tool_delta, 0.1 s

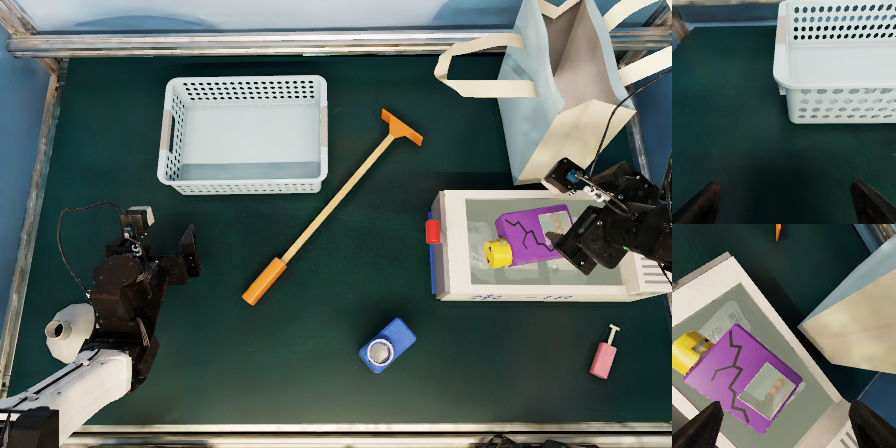R 334 653 217, -18 86 48, 61 -28 74, 92. L -307 792 225, -4 48 87, 100 2 4, 92. Camera 853, -1 96 29, 100 1 0

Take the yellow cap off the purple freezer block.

R498485503517489475500
